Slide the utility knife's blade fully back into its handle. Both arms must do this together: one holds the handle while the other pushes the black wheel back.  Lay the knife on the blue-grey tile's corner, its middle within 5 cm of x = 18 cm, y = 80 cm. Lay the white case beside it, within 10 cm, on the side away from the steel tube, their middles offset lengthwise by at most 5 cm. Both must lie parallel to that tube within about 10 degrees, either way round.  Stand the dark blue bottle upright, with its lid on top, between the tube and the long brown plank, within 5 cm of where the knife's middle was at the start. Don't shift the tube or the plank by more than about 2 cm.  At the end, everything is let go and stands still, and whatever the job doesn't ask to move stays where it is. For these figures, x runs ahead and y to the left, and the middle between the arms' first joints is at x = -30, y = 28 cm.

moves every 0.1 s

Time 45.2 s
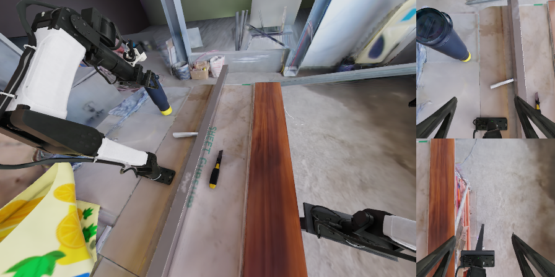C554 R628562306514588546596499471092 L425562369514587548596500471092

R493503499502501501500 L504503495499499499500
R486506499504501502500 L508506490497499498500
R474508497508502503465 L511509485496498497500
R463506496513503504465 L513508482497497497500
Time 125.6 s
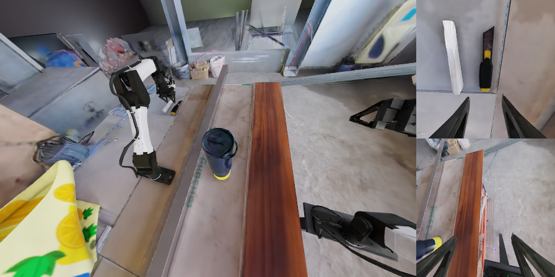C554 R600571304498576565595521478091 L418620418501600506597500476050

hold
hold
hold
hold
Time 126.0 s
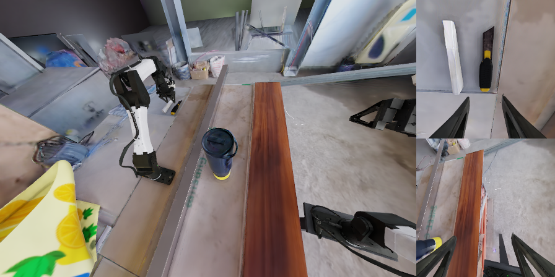C554 R600571304498576565595521478091 L418620418501600506597500476050

hold
hold
hold
hold
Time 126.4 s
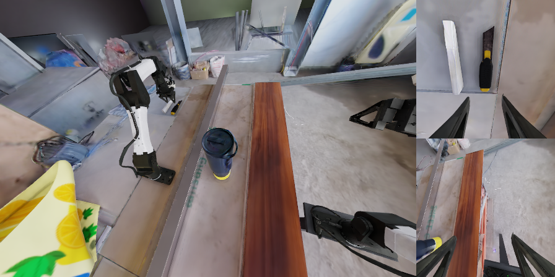C554 R600571304498576565595521478091 L418620418501600506597500476050

done
